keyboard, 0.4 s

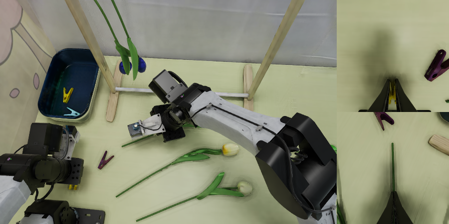R -77 698 212, -48 87 -9, -32 -8 94, 3. L -309 702 105, 0 99 13, 100 1 -10, 14. Camera 715, -6 93 37, 100 6 0

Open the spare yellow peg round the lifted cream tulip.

R> d4 r14 s4 x3 L> d2 r39 k1 q1 x5
